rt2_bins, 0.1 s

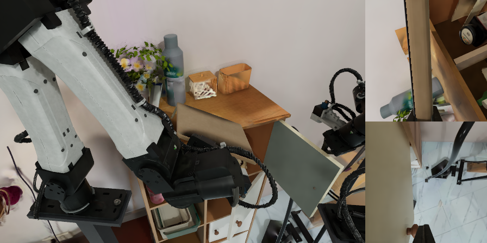R 254 -320 228, 34 18 -92, 44 -90 -1, 0. L 133 31 346, 92 -24 -30, -20 38 -91, 11. Camera -236 31 698, 79 12 -60, 11 -99 -5

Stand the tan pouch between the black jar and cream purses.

0 128 128 128 128 128 128 255 125 125 125 140 129 120 255
